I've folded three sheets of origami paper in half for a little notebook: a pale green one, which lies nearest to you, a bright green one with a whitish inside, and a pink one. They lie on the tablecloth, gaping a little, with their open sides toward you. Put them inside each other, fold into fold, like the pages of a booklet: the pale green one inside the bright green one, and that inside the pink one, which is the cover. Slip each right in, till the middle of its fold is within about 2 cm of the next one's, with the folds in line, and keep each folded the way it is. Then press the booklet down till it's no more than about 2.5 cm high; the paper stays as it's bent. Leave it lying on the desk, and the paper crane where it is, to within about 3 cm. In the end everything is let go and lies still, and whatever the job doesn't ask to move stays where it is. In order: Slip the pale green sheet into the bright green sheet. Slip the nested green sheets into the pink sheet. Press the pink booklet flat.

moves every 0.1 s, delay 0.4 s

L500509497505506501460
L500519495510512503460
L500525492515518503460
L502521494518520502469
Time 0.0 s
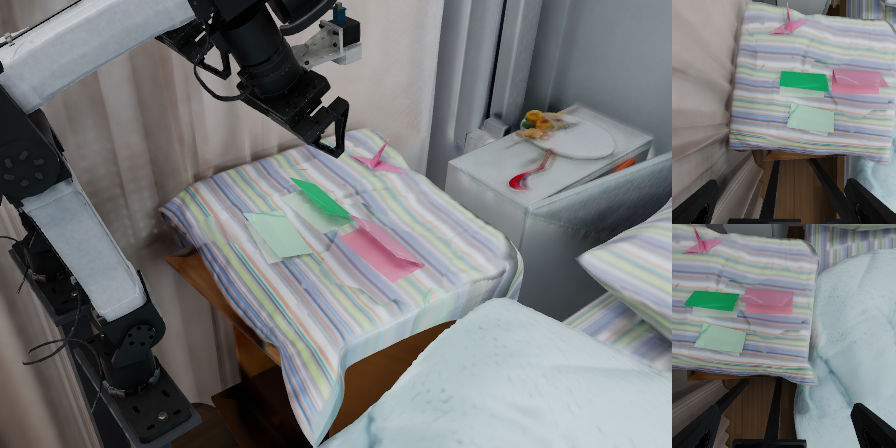C538 R492605429536588531564501423095 L453606483536588529562500422095

L505518496520521500478
L507517498521521500493
L507518498521521500500
L507517498521521500500
L508517498521521500500
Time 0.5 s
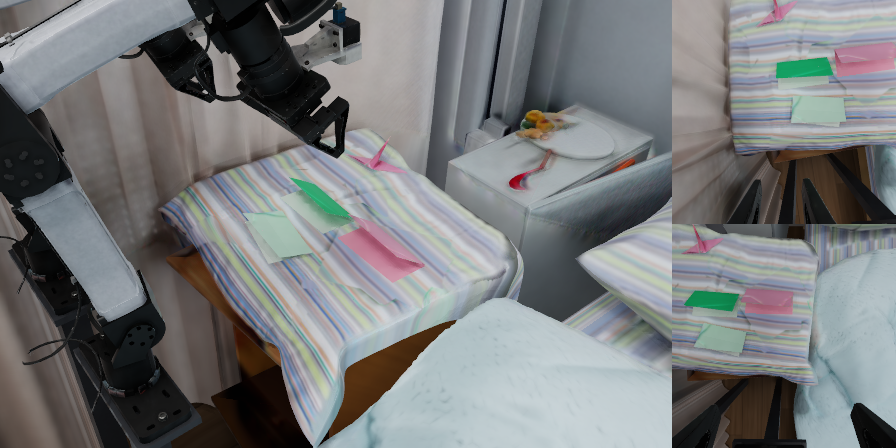C538 R492605429536588531564501423095 L452617479536588532548512413029

L508517497521521500500
L508517497521521500500
L508517496521521500500
L509516496521521499500
L509516496521521499500
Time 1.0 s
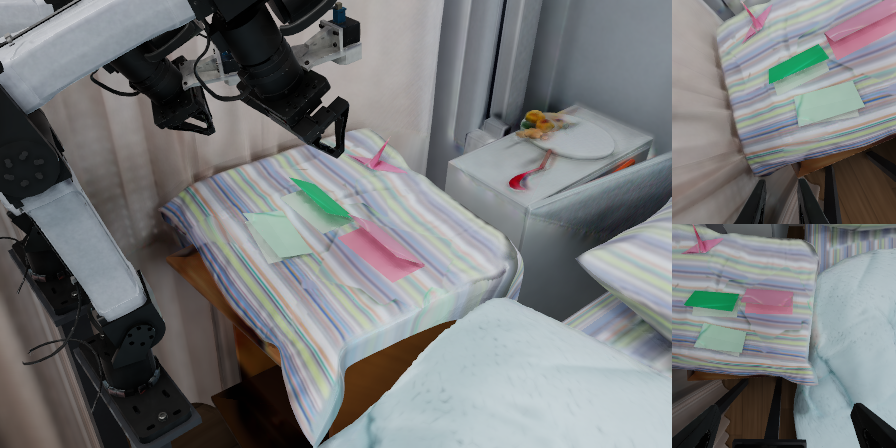C538 R492605429536588531564501423095 L451629476542582539521533408025

L509516496521521499500
L509515495521521499500
L510515495520522499500
L510515494520522499500
L510515494520521499500
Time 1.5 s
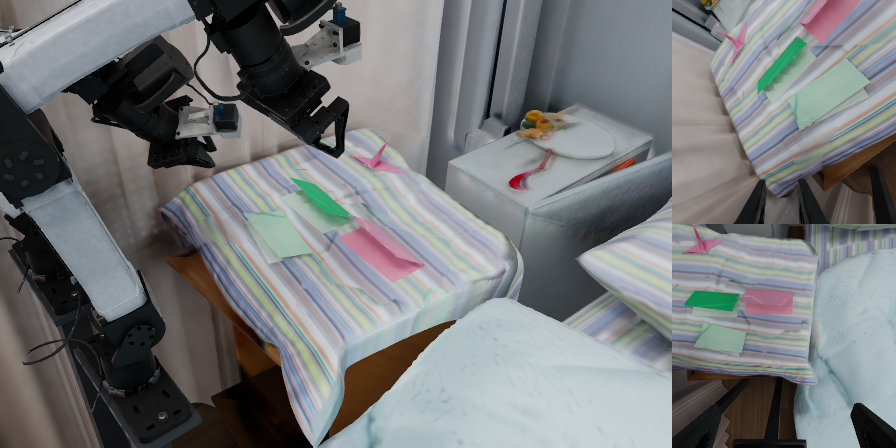C538 R492605429536588531564501423095 L451640473549576543497551414025

L511515492520522499500
L511514492520522499500
L511514492519522499500
L512514491519522498500
L513515491519522498500
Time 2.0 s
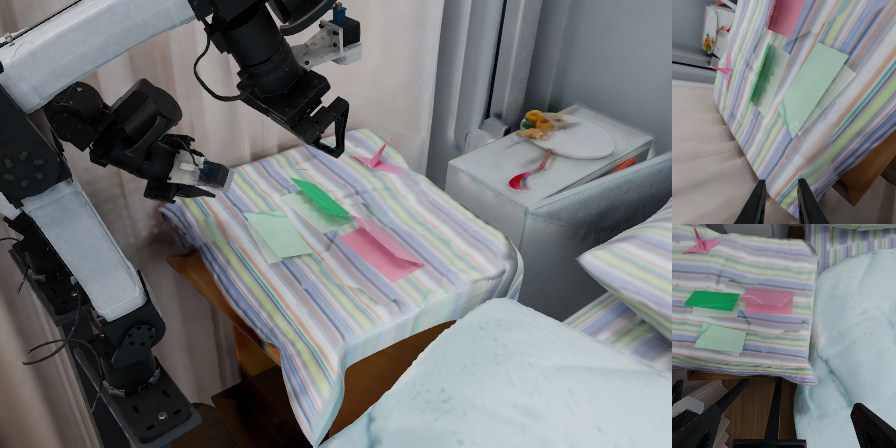C538 R492605429536588531564501423095 L451653471559568544470569434025

L513506492514517497500
L518502496510513496500
L522500498507510495500
L520504499505509496500
L517504500504507496500
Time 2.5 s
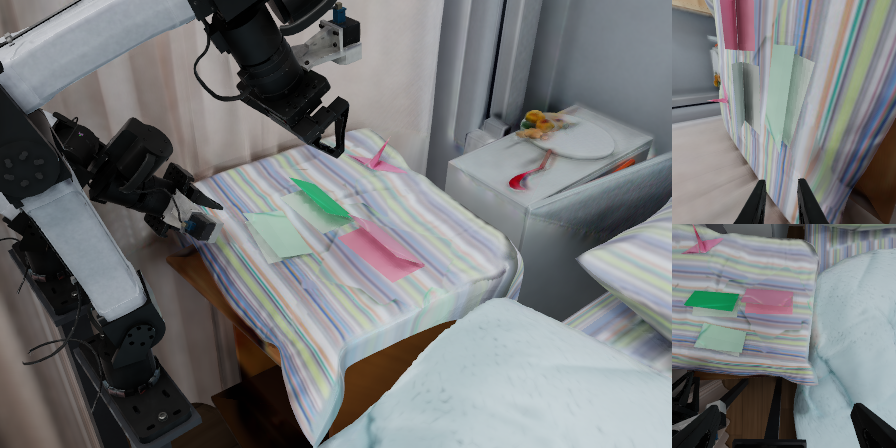C538 R492605429536588531564501423095 L451664469566562542452578461025

L517498501502505494500
L517494501501503493500
L515495502500502494500
L514496502500502495500
L513497503500502495500
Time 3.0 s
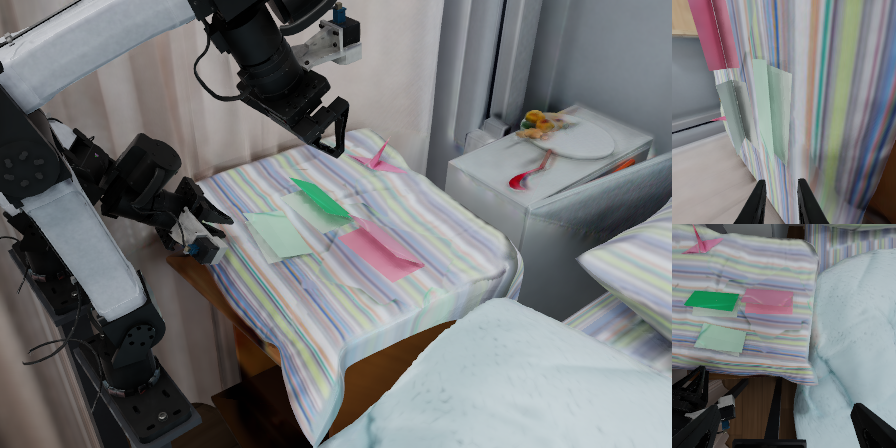C538 R492605429536588531564501423095 L456670468569561540445579473025

L513497502499501495500
L511495501499501495500
L509494499499501496500
L507492499499501496500
L506493500500501496500
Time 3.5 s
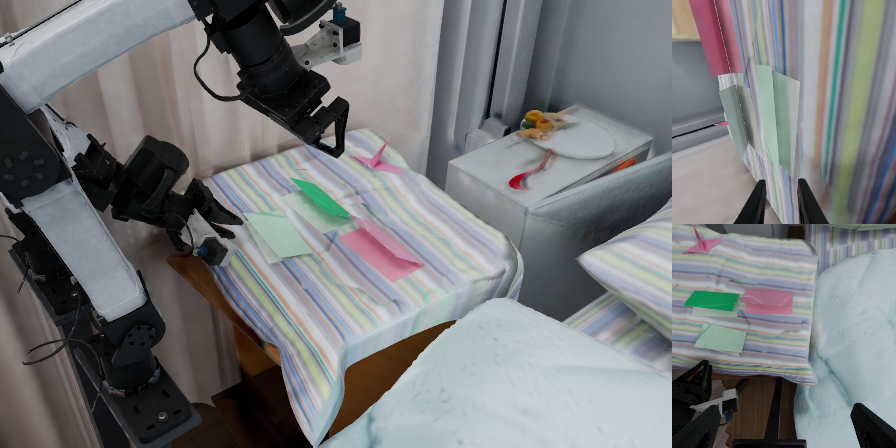C538 R492605429536588531564501423095 L459671470570559540447581475025

L506494500500501497500
L506494500499501497500
L504496500
L503496499
L503496499
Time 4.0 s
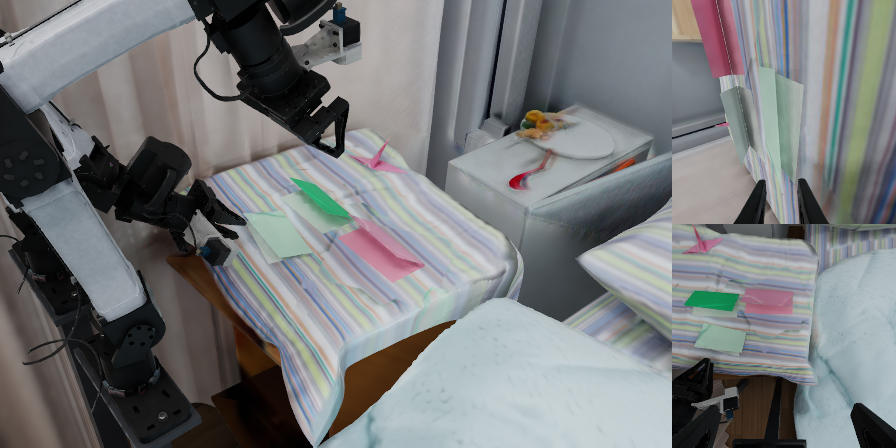C538 R492605429536588531564501423095 L460671470572558539448582475025

L503497500
L503497500
L502498500
hold
hold
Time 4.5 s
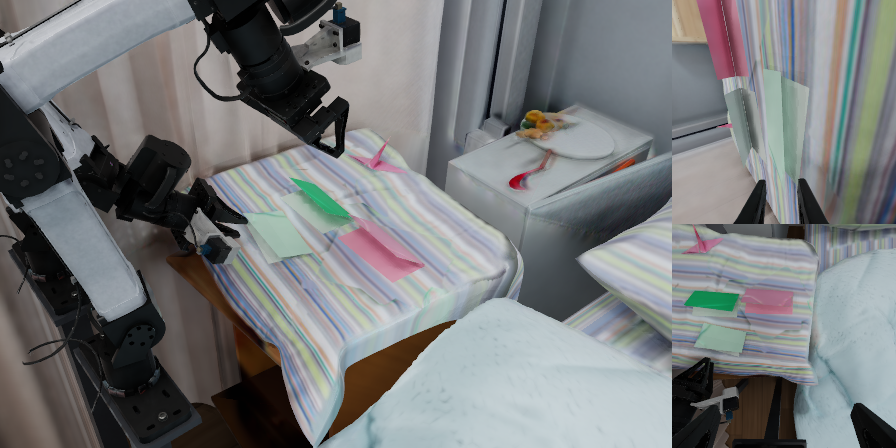C538 R492605429536588531564501423095 L461671470573557538449582475025

hold
L504504502
L508509504
L511512506
L513510506
L512502504501501497500
L513498504501501496500
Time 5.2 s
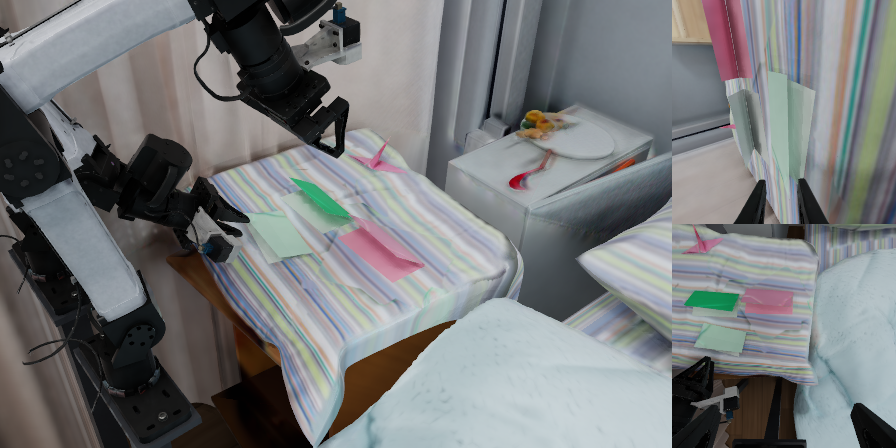C538 R492605429536588531564501423095 L462671470573557538449582474025

L512498504501501496500
L511501504
L507502502
L506500502
L506500503
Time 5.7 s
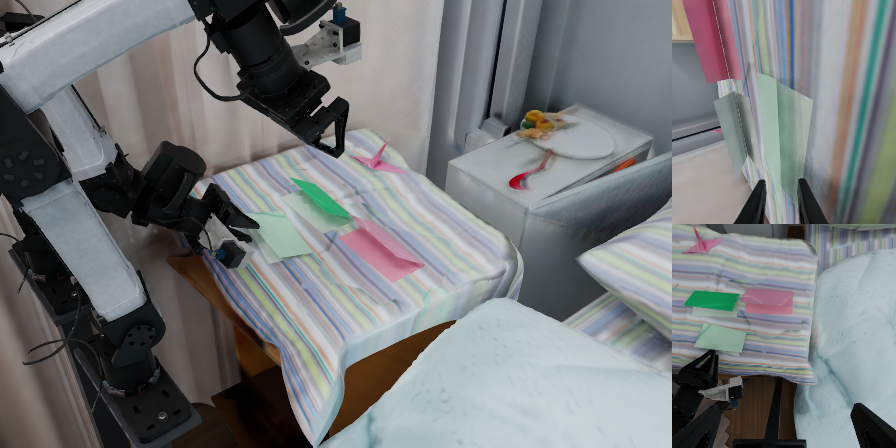C538 R492605429536588531564501423095 L466675472572557539449582474025

L506502504
L504503503
L501504501
L499504500
L498504499
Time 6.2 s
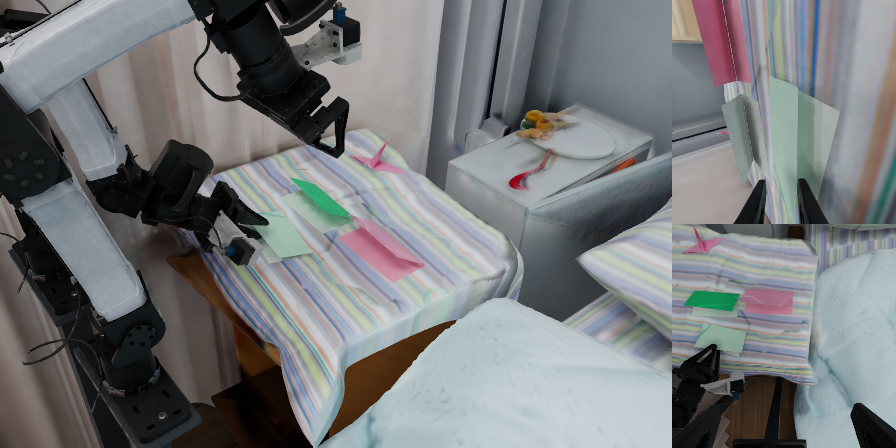C538 R492605429536588531564501423095 L469674473574555539451583475025

L498504499
L498504499
L498504500
L498504500
L499503500
L499502500
hold
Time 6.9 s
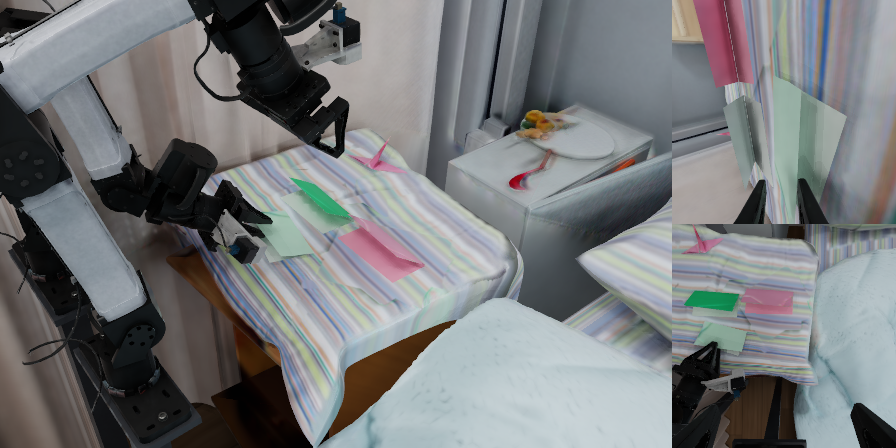C538 R492605429536588531564501423095 L471674474574555539451583475025

hold
hold
L499500500500500500476
L499500500500500501476
L499500500500500501492
hold
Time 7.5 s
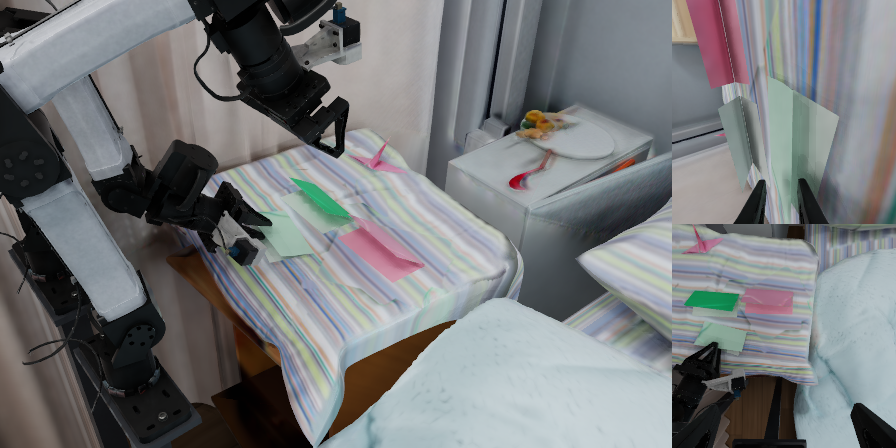C538 R492605429536588531564501423095 L470675474573556538450583475025

hold
hold
L500489507500495500500
L500478514500491500500
L504479522500488499500
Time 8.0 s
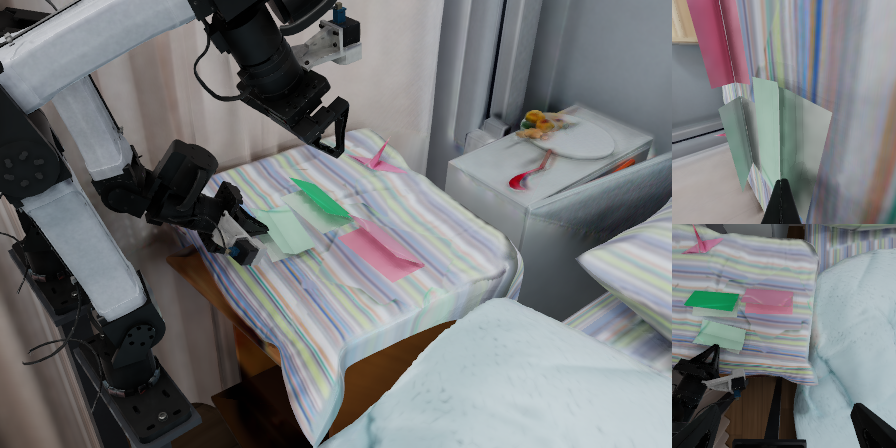C538 R492605429536588531564501423095 L470675474573556538450583475000

L504490525499487500500
L501507523499488503500
L498512517499490504500
L502510512499493503500
L505505510499495500500
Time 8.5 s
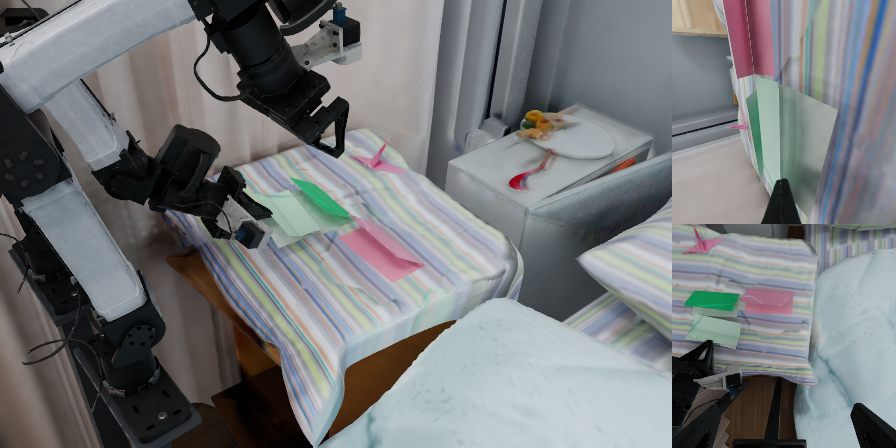C538 R492605429536588531564501423095 L472668478573554543454584473000

L507505509499496500500
L506505508500497499500
L508503508
L510502508500498497500
L510499506500498497500
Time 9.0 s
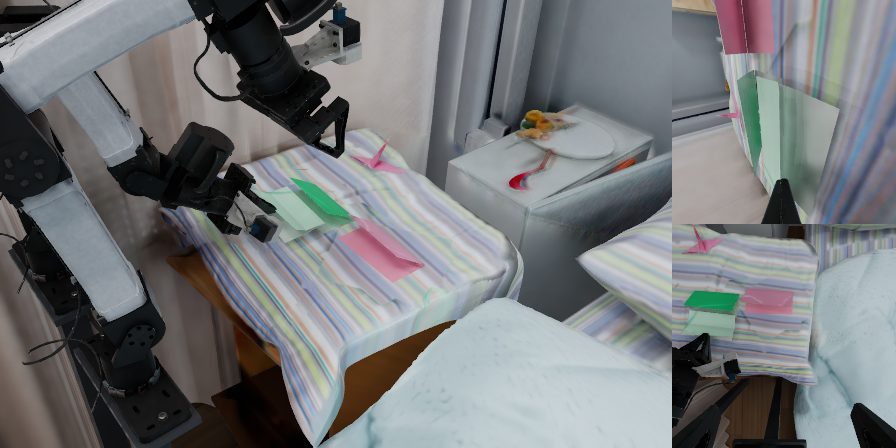C538 R492605429536588531564501423095 L473671483567557548452582468000

L508496504500499497500
L506496502500499497500
L505497501
L505497501
L504497501
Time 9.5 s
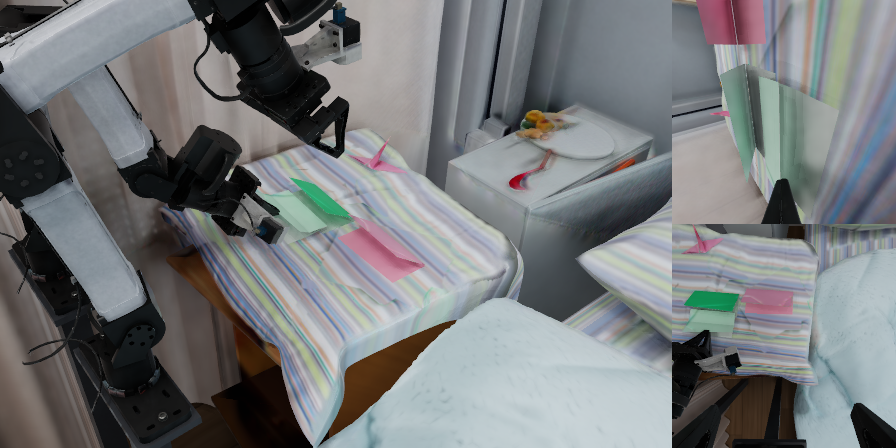C538 R492605429536588531564501423095 L474674485565558549452581467000

L504498501
L502499501
hold
hold
hold
hold
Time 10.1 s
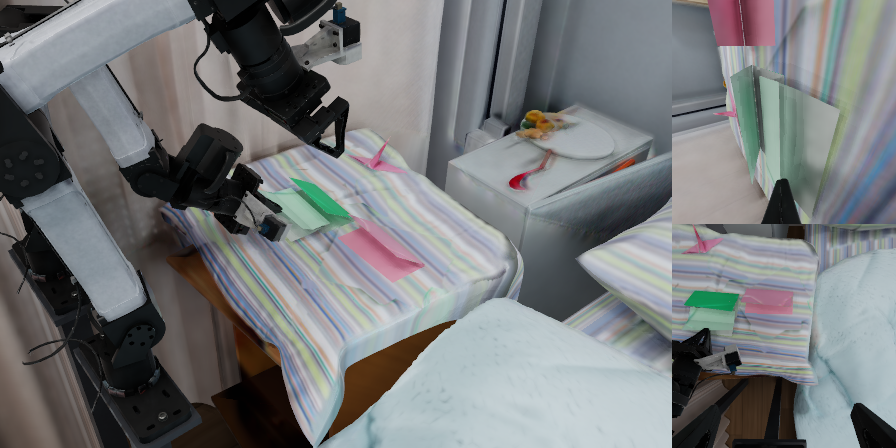C538 R492605429536588531564501423095 L475673486566557549453582467000

hold
L504505504
L508509508
L512509511
L513505510
L513500507
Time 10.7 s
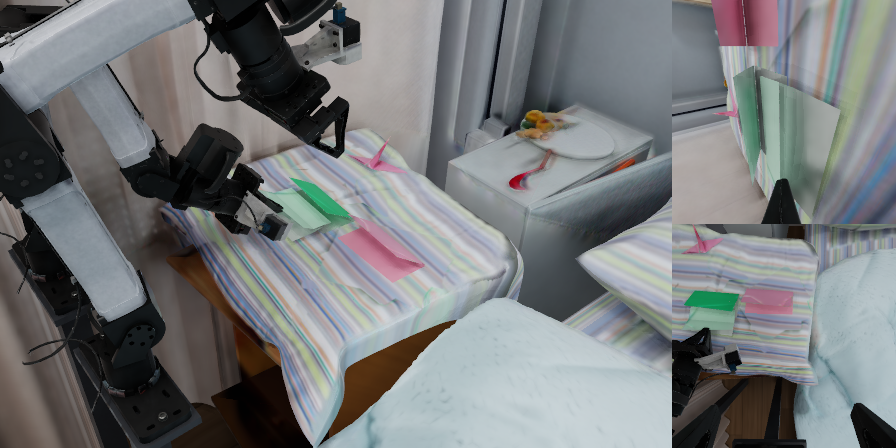C538 R492605429536588531564501423095 L476673486566557549454583467000

L509499504501503499500
L506500503501503500500
L506502503501503501500
L508502503501503501500
L508503503501503501500
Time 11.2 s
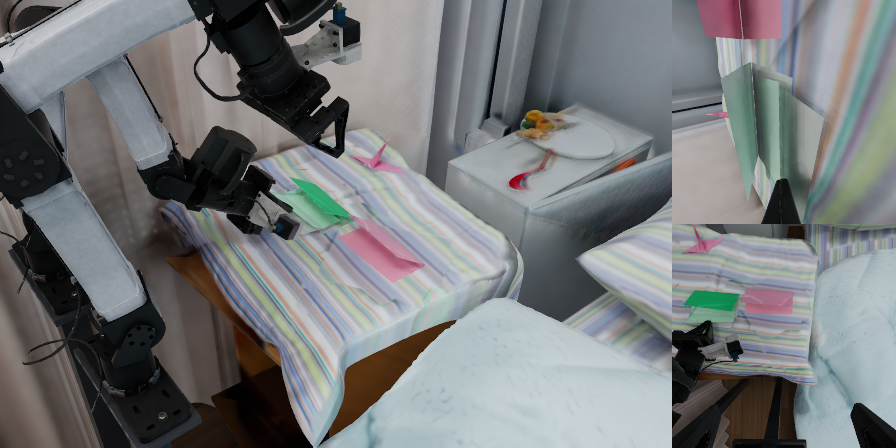C538 R492605429536588531564501423095 L480675490565557551455582465000

L507503503
L504502501
L502502500
hold
hold
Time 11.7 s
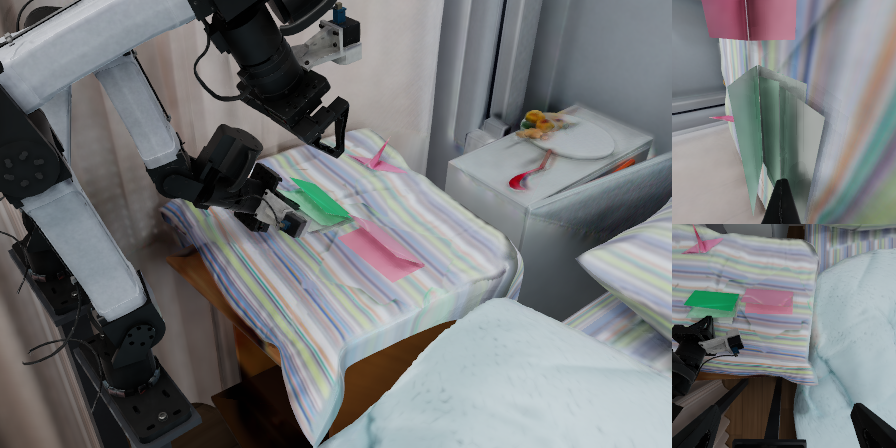C538 R492605429536588531564501423095 L483676492566556551456583466000

hold
hold
hold
hold
hold
hold
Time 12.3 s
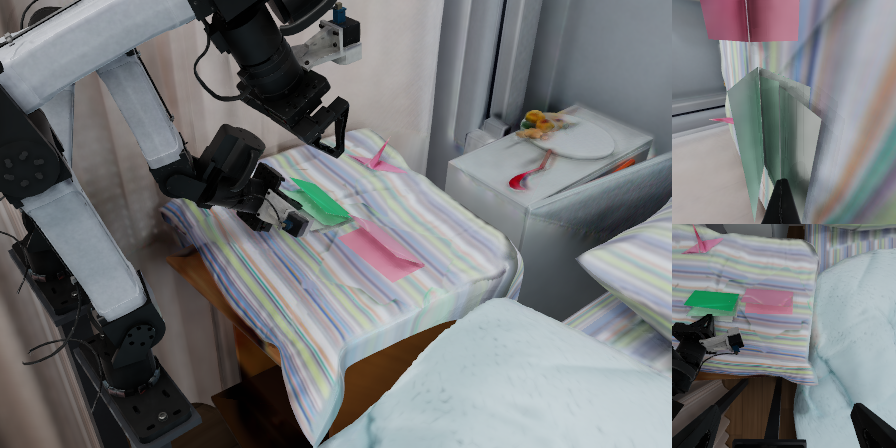C538 R492605429536588531564501423095 L484676492566556550456583466000

hold
hold
L499500500500499500514
L499500500500499500512
L499500500500499500509
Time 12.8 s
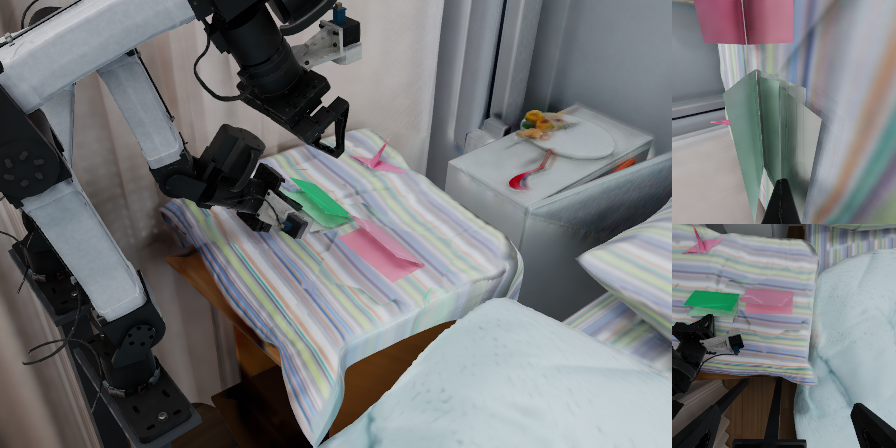C538 R492605429536588531564501423095 L484676492566556549454583468000

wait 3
L496497497
L492494494
L490490494499502500500
L490486494499504500500
L494488495500504500500
L496495495500504501500
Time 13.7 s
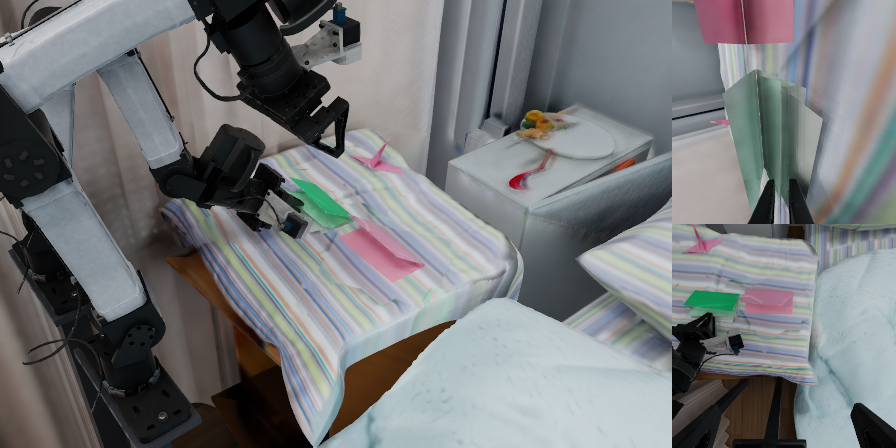C538 R492605429536588531564501423095 L483676492566556550454583467012

L495502496499503503500
L494503496499502503500
L495502497499502503500
L495501498
L496500498
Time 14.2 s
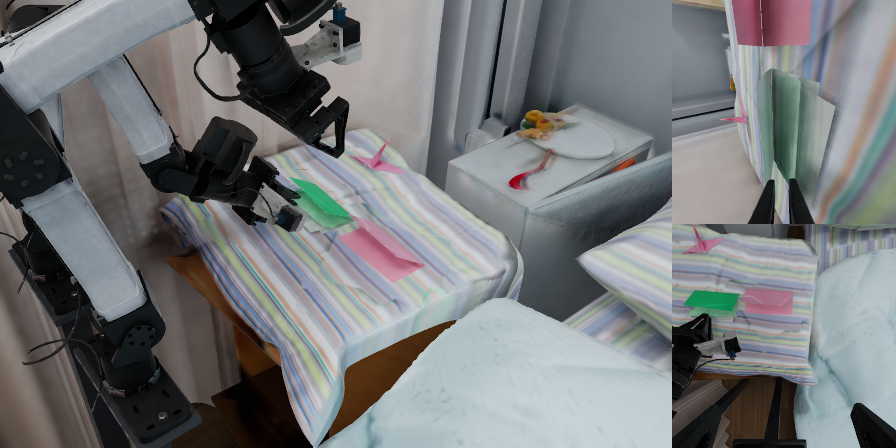C538 R492605429536588531564501423095 L482672491568554549456584468012

L498500499
hold
hold
hold
hold
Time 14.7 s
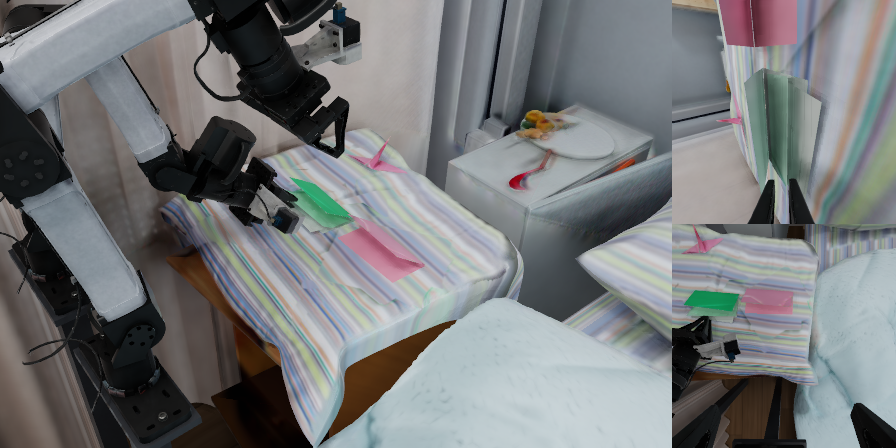C538 R492605429536588531564501423095 L481673490568557547453583468012

hold
L505498504500500500529
L510496507500500499529
L514497509501500499515
L517498509
L515503507
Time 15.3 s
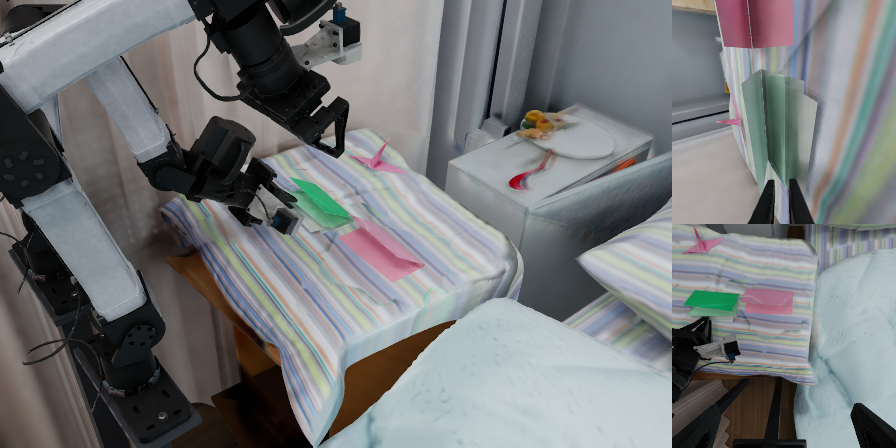C538 R492605429536588531564501423095 L481673490568557547452582469019

L511505505
L511503505
L512502506
L513502507
L514502507
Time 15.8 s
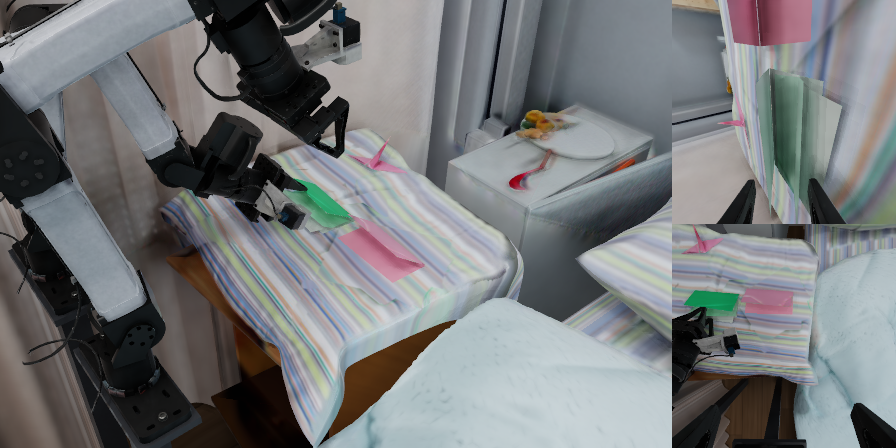C538 R492605429536588531564501423095 L484672492568557547453582469041

L512501505
L510500504
L508500503
L507500503
L507500503
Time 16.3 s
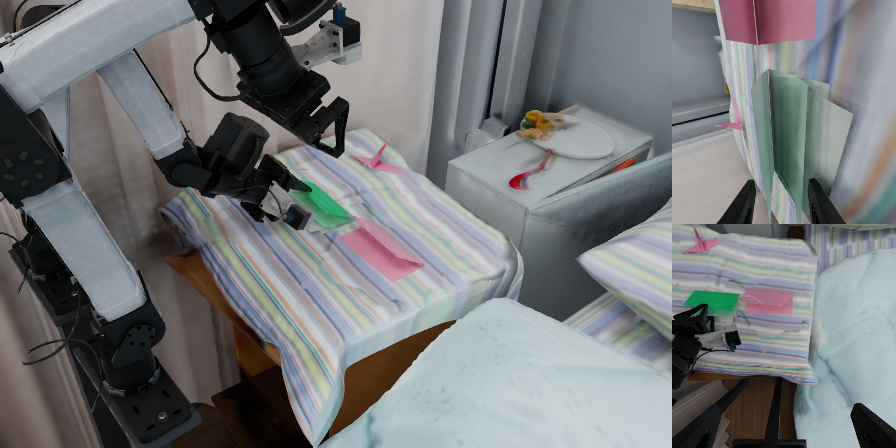C538 R492605429536588531564501423095 L486674494567557547452582469041

L507499503
L506499502
L505498501
L503498501
hold
hold
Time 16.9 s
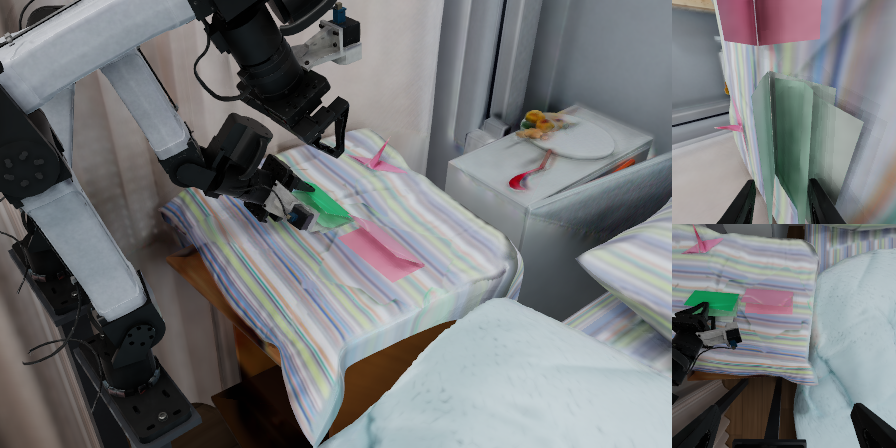C538 R492605429536588531564501423095 L487674495567557547452582469041

hold
hold
L500501500499500501460
L500500500499500500460
L499501500500499501482
L498503499
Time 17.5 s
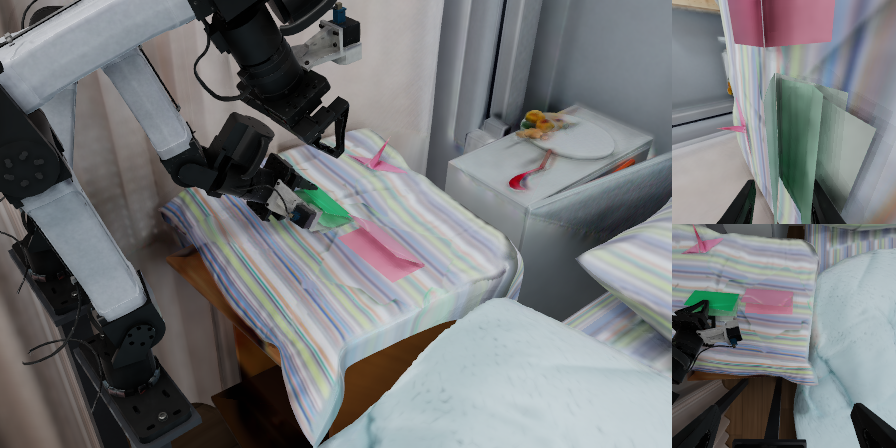C538 R492605429536588531564501423095 L488673495568556547453583469041

L498502499
L498502499
L488498491
L479494483
L472489473
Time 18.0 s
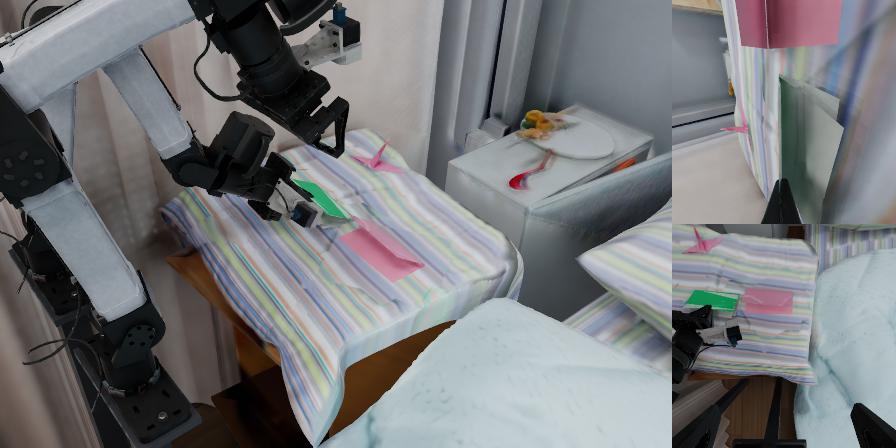C538 R492605429536588531564501423095 L489673495569556547454583469000

L472485465
L486487461
L498492460
L501498468499497500500
L507499472499495500500
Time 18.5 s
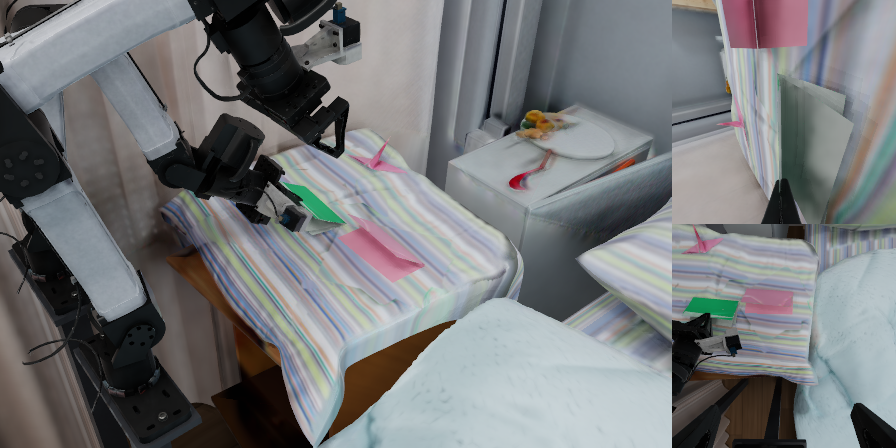C538 R492605429536588531564501423095 L483672490567557547452582469000

L515495473500494499500
L519495473500495498500
L519498471500496499500
L516502472500495501500
L515501474500495501500
